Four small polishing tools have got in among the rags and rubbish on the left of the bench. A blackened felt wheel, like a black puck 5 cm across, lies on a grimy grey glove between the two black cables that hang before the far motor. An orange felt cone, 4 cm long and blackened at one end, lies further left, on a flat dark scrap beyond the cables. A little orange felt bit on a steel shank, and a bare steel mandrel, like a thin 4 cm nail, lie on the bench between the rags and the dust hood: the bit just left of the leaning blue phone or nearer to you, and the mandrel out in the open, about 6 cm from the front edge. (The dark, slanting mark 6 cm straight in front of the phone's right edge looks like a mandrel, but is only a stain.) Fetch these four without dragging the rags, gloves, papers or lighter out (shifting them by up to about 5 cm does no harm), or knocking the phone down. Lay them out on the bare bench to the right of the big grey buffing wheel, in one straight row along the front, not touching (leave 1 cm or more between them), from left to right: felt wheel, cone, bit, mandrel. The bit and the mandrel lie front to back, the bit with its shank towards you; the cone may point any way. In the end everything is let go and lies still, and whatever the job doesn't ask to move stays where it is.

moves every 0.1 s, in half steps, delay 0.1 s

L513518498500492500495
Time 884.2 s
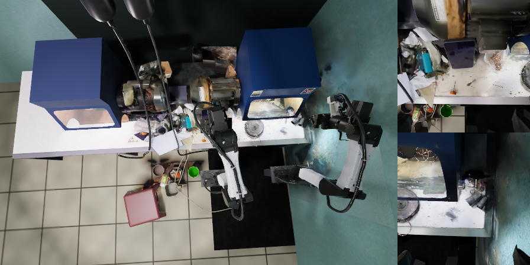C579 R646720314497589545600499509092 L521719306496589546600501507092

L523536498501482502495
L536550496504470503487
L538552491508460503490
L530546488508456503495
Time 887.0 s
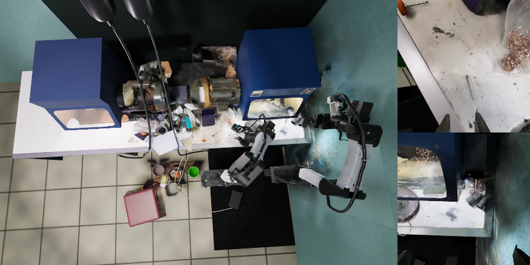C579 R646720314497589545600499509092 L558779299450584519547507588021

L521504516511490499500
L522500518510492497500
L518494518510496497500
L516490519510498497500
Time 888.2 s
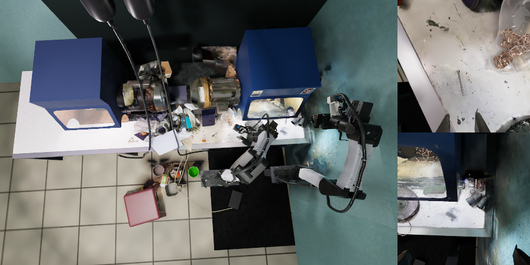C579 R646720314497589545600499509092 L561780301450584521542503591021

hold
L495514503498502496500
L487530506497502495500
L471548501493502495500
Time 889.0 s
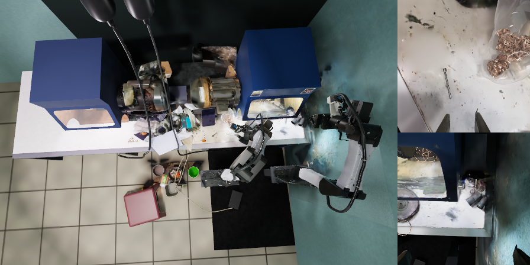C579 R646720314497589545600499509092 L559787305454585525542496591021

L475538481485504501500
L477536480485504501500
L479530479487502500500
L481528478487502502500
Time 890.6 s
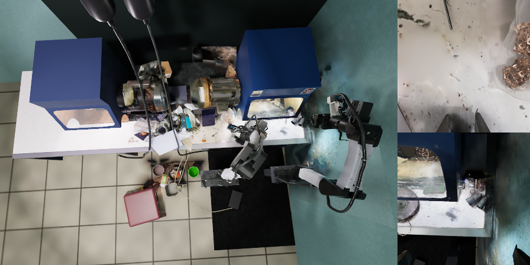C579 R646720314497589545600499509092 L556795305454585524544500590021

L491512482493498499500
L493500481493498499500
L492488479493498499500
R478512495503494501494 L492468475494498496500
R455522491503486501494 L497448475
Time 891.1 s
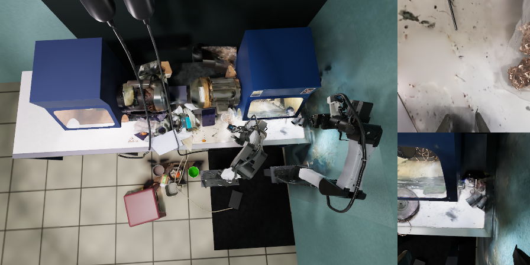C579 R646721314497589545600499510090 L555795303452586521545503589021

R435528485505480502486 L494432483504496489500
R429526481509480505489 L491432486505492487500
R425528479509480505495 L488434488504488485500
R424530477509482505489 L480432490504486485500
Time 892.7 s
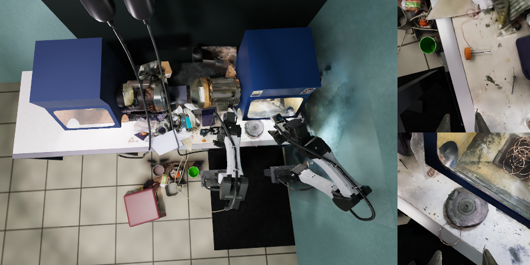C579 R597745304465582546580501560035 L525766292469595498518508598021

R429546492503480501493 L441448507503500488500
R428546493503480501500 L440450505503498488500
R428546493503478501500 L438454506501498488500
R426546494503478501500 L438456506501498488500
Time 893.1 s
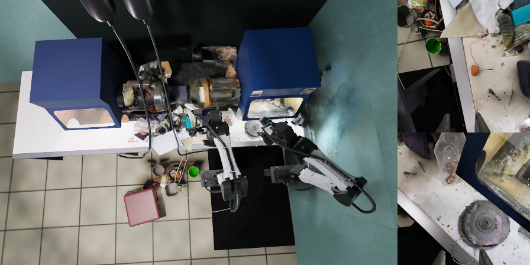C579 R582752303456579543571501570028 L512759291476597494511509599021

R426546494503476501500 L438456506501498488500
R424546495503472501494 L461466506503502492500
R424548495503470501494 L483476511505506496500
R421548494501468502500 L500482509505508497500
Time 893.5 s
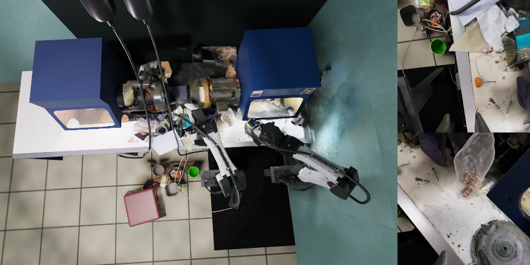C579 R570759304450577540563500578024 L502755290482598491508511599021

R420548492501468502500 L500484509506504499500
R420546492502468504500 L500484509
R415538495503466505500 L500484509
R416536501503468505494 L499486507
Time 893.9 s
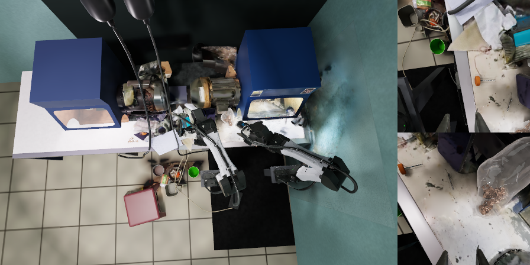C579 R558769305444576533551500586023 L502754291483598492510510599021

R418528505504472507494 L500490504
R424516508506476508500 L501494502
R436504507506480508500 L500496500
R446502508505486506500
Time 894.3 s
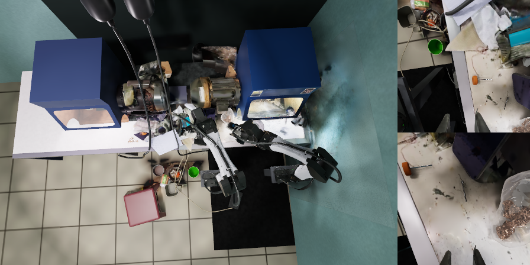C579 R548777305441576526541501591018 L502753291483598493510509599021

R453500509504490507500
R458500509504492507500
R462500509504492507500
R464496509504494507500
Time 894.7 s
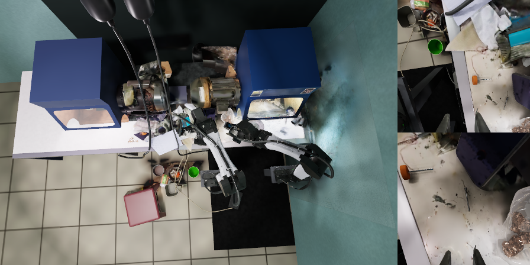C579 R545781307440576524538500593018 L502753291483598493510508599021

R466494508504494507500
R466494508504494507500
R466496508503494505500
R466494508503494505500
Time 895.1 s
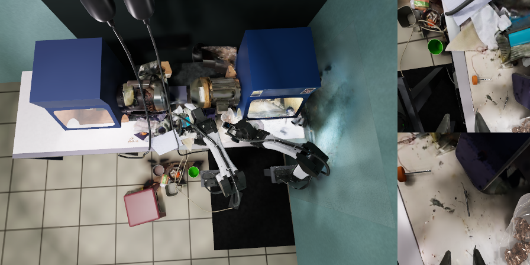C579 R543783308439576524537501593018 L502753291483598494510508599021

R470490506504494505500
R473484504505494506500
R475482503505494506500
R475482503504496507500
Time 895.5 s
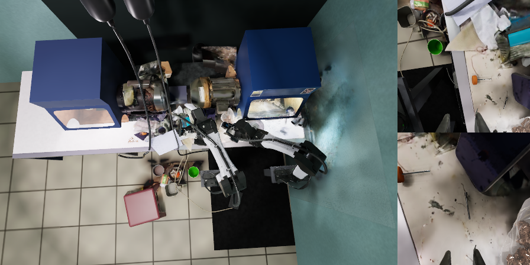C579 R542784308439576524537500593018 L502753291482598494510508599021

R477484502503496505500
R477484502503496505500
R481486502503496505500
R489492501
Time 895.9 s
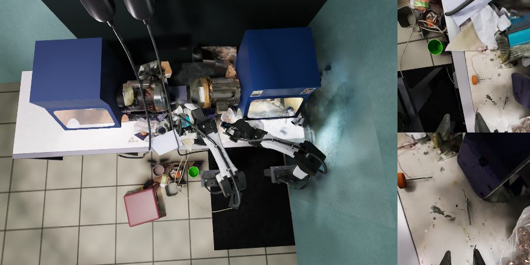C579 R540783308438574524536500593018 L502753291482598494510508599021

R496498500
hold
hold
hold
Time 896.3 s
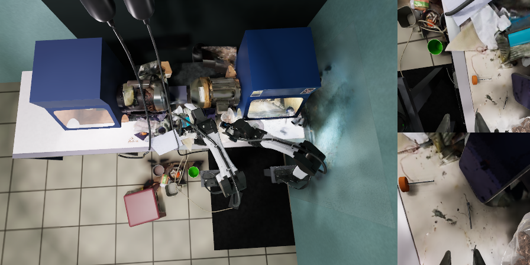C579 R539782308437574524535500594018 L502753291482598494510508599021

hold
R495502503
R492506506
R492508506
R492508506
R493508508
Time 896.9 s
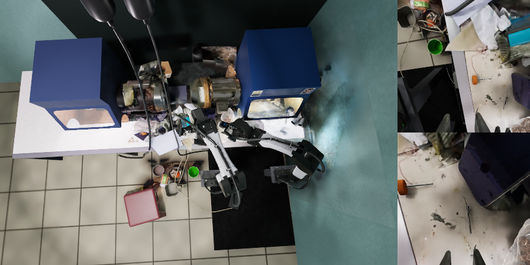C579 R538783309437574524535500594018 L502753291482598494510508599021

R491508509
R491510509
R491510509
R491510509
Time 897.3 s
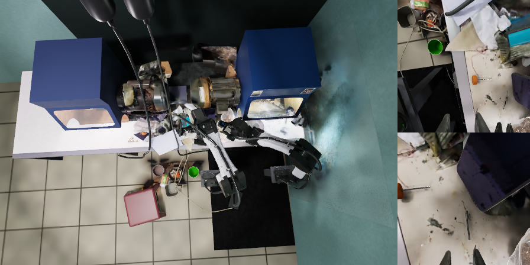C579 R536785310436574524535500594018 L502753291482598494510508599021

R491510509
R489510510
R491510509
R491512509
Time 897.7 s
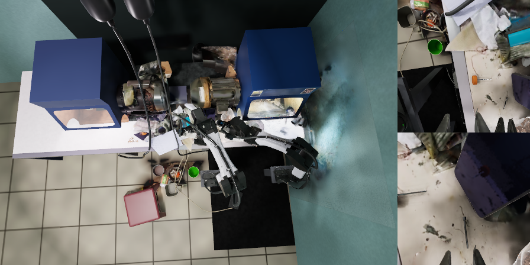C579 R534786312436574524535500594018 L502753291482598494510508599021

R493512508
R493512508
R494514505
R494514505
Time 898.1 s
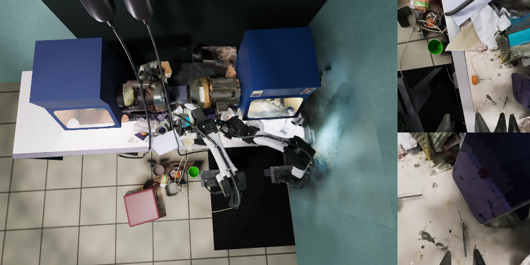C579 R532788313436574524535500594018 L502753291482598494510508599021

R495516503
R496516502
R496516500
R496514502
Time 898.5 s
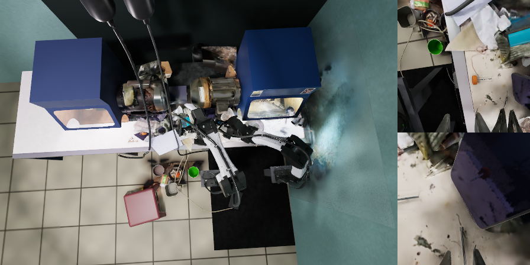C579 R531790314436573524535500594018 L502753291482598494510508599021

R498514501
R501512502
R503512501
R503512501
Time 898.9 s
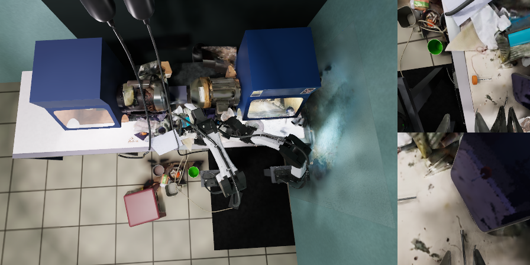C579 R530792314436573523534500594018 L502753291482598494510508599021

R504514500
R504514498
R505514497
R505516497
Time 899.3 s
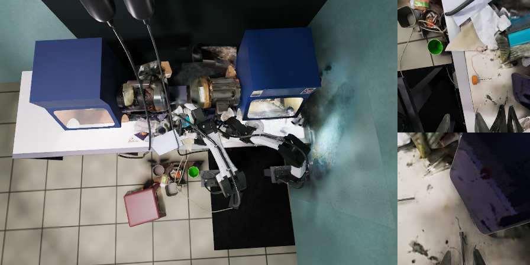C579 R530792314436573524534500594018 L502753291482598494510508599021

R506516499
R508520498
R508518498
R508518498
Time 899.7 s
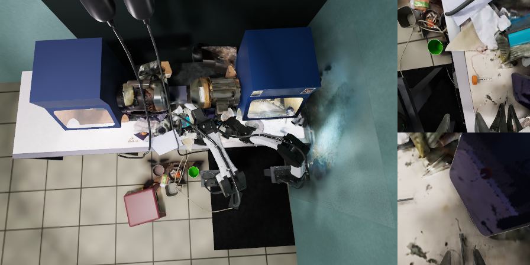C579 R530793314436573524534500594018 L502753291482598494510508599021

R509518496
R509520496
R511522495
R511524495
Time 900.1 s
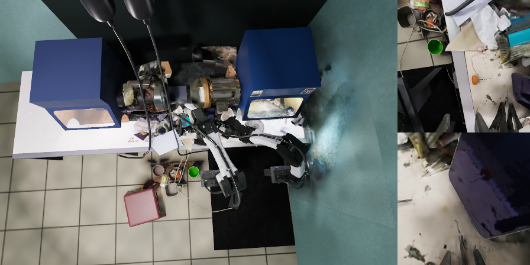C579 R529794314435572524534499594018 L502753291482598494510508599021

R513522494
R513520494497500495500
R513518494
R513518494
R513518494497502495500
R513518494
R513518494
R513518494
R513518494
R500500500500500500500
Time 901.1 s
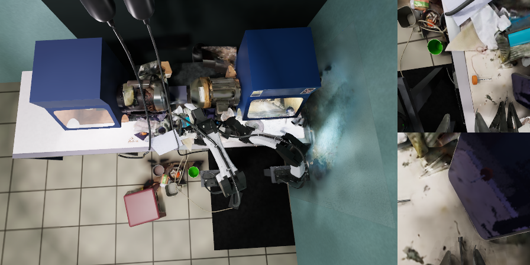C579 R529794314435572524534499594018 L502753291482598494510508599021

hold
hold
hold
R502506499500500500482
R504510498500500500482
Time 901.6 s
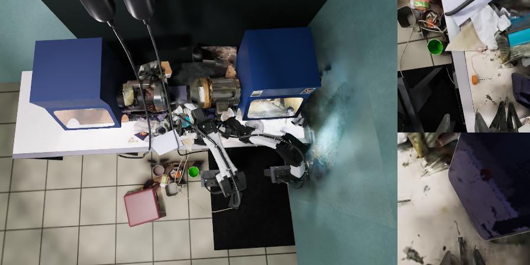C579 R529794314435572524534499594018 L502753291482598494510508599021

R504510500
R504510500
R504502500
R504492500
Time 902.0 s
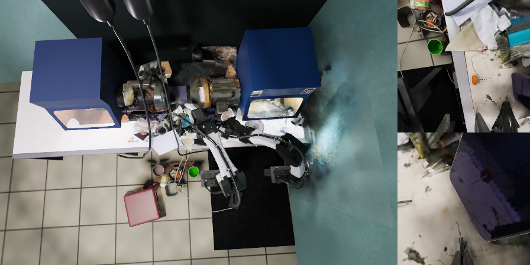C579 R529794314434571524534499594001 L502753291482598494510508599021

R506480499
R507468496
R514448491
R517428489
R521406483504502505498
R520384481507502510498
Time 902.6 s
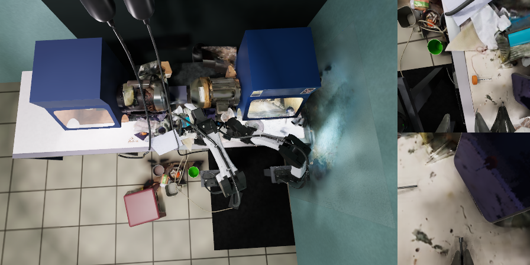C579 R533794311439576521534501594001 L502753291482598494510508599021

R505392493511502514498
R497416504511502514498
R496448506507502510498
R498460505505502506498
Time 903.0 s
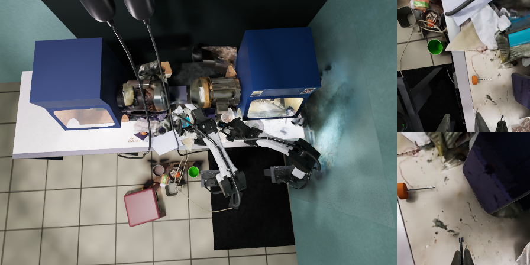C579 R535785309437575522533500594001 L502753291482598494510508599021

R495458507506502508498
R495456509506502508498
R493456508506502508498
R495464507504502509498
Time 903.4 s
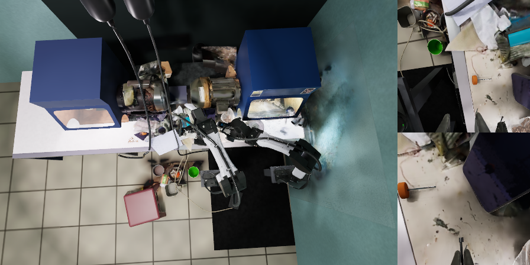C579 R535783309437574522533500594001 L502753291482598494510508599021

R496480506
R497494504
hold
hold
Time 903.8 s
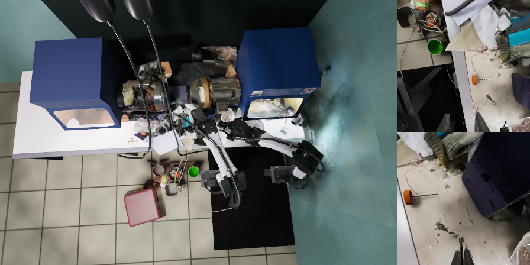C579 R535780309435572524533499594001 L502753291482598494510508599021

hold
hold
hold
R523494493499508498499
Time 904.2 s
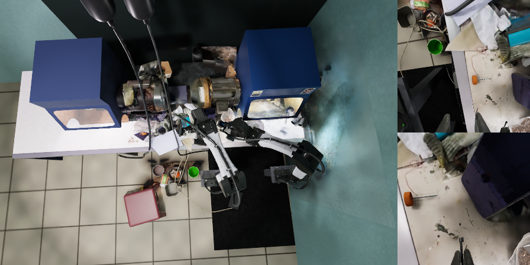C579 R534780309435572524534500594001 L502753291482598494510508599021

R546486484498514496499
R567476478498522496499
R575468477498528496498
R581474474497530495498
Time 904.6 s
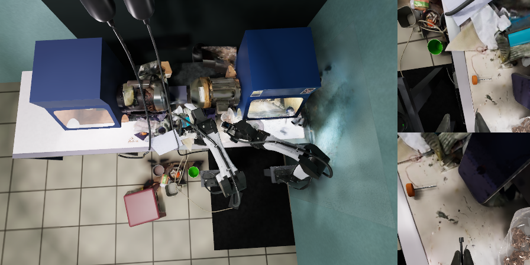C579 R541776307437572528540500591001 L502753291482598494510508599021

R556488482497522495498
R557494484497522495499
R569498482496526493499
R586496476495530494499
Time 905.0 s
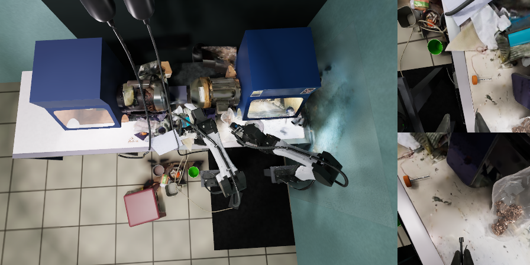C579 R552772304442573535552500586001 L502753291482598494510508599021

R557492485498522496499
R560496491498522496499
R573506491497524495498
R591508487496530493498
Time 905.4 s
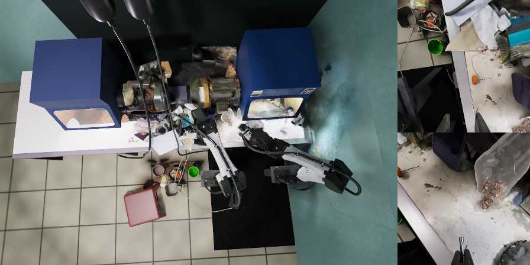C579 R562769301447574541561500579001 L502753291482598494510508599021

R593504495498532496499 L504506500
R596506505498534496498 L508512503
R598512505497534495499 L512518501
R598516505497532495499 L516530501497498499505
